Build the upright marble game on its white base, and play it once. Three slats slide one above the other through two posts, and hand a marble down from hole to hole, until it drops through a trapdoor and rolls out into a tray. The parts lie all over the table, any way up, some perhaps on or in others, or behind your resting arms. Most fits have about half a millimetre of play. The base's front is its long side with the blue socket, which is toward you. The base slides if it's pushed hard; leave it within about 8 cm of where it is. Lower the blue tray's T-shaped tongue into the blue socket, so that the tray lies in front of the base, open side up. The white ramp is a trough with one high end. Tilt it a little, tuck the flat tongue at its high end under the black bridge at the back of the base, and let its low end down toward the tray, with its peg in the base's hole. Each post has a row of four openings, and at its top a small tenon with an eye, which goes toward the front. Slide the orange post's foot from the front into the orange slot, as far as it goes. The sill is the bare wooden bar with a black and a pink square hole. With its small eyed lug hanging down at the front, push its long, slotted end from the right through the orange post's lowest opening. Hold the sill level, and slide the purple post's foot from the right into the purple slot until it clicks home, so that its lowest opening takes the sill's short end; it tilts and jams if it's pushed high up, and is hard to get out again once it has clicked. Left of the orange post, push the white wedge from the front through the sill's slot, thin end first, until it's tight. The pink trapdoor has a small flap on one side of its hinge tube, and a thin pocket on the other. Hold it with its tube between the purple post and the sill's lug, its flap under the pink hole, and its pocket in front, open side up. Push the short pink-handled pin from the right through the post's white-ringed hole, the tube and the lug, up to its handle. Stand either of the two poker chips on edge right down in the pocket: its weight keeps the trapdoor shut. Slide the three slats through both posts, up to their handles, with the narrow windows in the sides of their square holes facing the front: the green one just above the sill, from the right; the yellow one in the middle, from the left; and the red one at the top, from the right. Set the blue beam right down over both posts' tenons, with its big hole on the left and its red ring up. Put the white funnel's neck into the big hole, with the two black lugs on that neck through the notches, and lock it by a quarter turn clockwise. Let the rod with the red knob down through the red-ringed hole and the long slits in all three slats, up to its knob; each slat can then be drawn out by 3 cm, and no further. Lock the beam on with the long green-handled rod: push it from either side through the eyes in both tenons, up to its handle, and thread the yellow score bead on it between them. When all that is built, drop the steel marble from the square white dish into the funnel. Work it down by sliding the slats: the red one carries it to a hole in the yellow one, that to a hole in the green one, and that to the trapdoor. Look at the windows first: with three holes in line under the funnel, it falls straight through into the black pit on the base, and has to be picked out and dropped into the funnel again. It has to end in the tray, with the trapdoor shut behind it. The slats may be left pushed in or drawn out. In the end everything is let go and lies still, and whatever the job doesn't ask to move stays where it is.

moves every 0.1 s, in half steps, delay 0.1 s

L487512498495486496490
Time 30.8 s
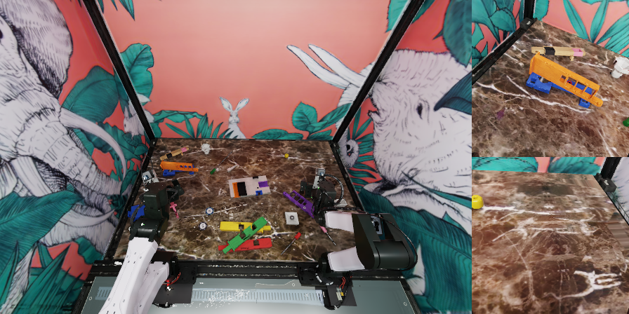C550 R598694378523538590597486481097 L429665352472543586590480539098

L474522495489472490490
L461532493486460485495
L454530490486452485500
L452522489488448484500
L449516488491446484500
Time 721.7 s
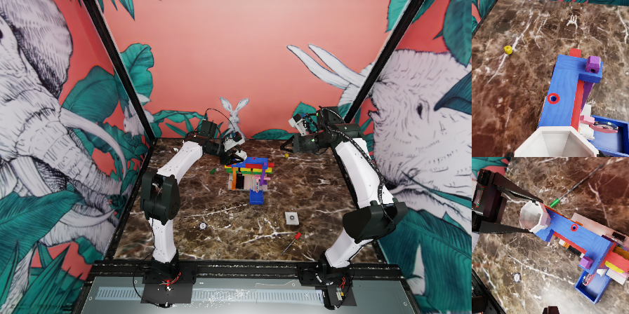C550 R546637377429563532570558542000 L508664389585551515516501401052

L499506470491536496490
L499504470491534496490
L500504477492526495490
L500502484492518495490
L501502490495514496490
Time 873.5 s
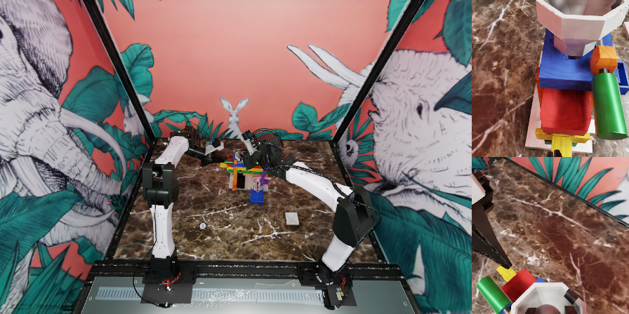C550 R508659390443550565576501565019 L486678393586551503503500400000

R500492500503500501511
R500492500501500502508
R500494500
hold
R502496499
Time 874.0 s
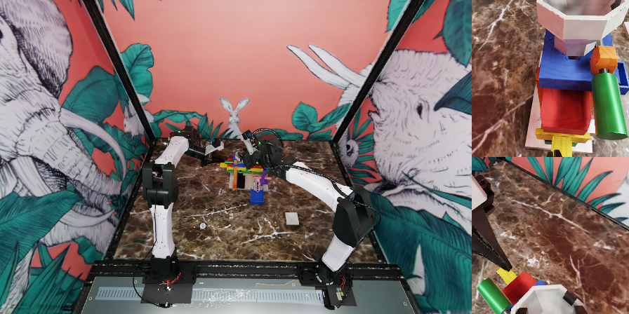C550 R507659390443549565575501566030 L486678393586551503503500400000

R502496499
R502496499
R502496499
R502496499
R502496499
R502496499
R502496499
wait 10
R500496500
R501496502
R501496502
R501494502
R500494500
R500494500
R500494500
R500494500
R516482479
R534468459503500501500
R534470459
R535488445508500493500
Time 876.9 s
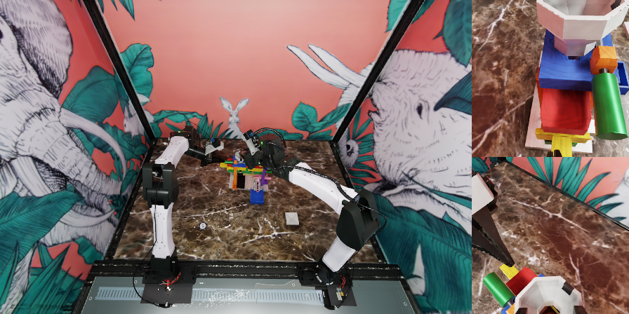C550 R510655387442548566576501565030 L486678393586551503503500400000

R531514435510498482500
R533538425511498475500
R530532420519498473500
R525526416525496471500
R528526417527498470500
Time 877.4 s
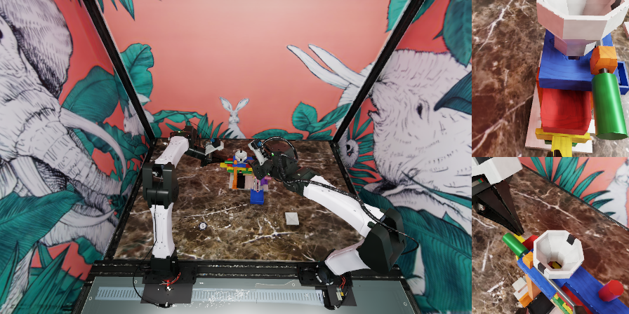C550 R517654373445548568574491567030 L486678393586551503503500400000

R520518451522500478500
R520522456525502476500
R522530450528502472500
R521540441527500470500
R522542443532500467500
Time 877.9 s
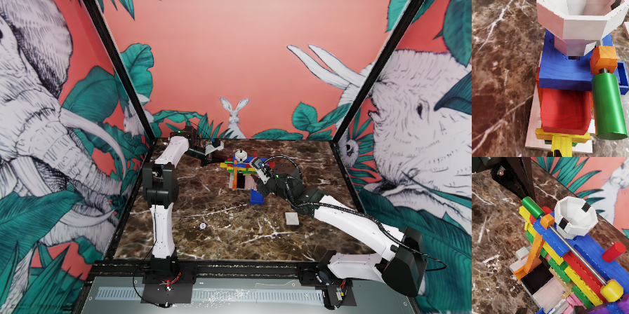C550 R521657358449546573569472567030 L486678393586551503503500400000

R523544449538502466500
R520542463531502470500
R520548467533502469500
R518550471539502468500
R514544476530502473500
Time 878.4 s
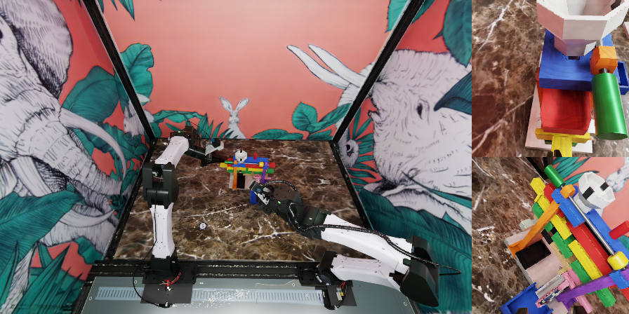C550 R524666348454541578559449562030 L486678393586551503503500400000

R511546480530502473500
R512534488533504478500
R509544481532502476500
R510534489524504481500
R508524493521504485500
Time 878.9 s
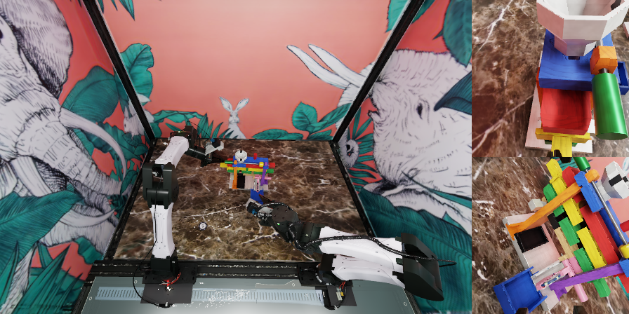C550 R526676342457536583547430554030 L486678393586551503503500400000

R507520496521504488500
R508530490518502487500
R508532490515502486500
R508526490513504487500
R507522491515502489500
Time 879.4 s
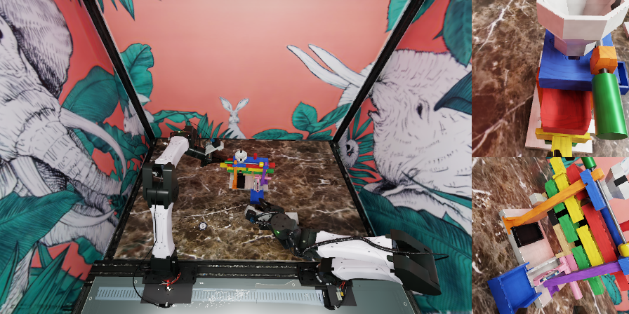C550 R526679340459531586542423547030 L486678393586551503503500400000

R508524490512502488500
R511528491512502488500
R508524493510504489500
R509520495507504491500
R508514498506504494500
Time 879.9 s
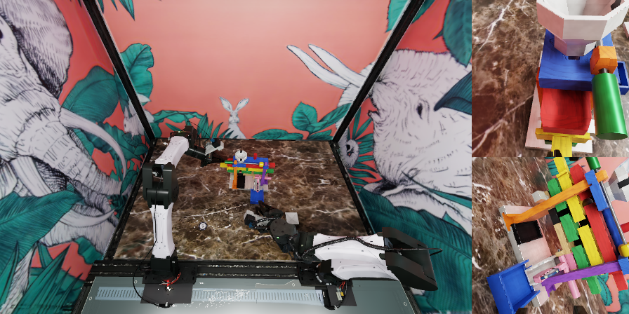C550 R526681339460528587538418543030 L486678393586551503503500400000

R510512497504502495500
R510514497
R510516497501502495500
R509516495
R510516497
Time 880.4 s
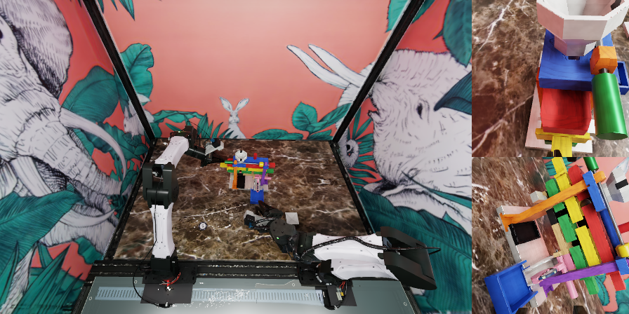C550 R526681339460527588538418542030 L486678393586551503503500400000

R509516495
R509516495
R510516497
R510516497
R509516495
R509516495
R509516495
R510516497
R510516497
R507514496
R505512497
R505512497
R505512497
R505512497
R505512497
R505512497
R505512497
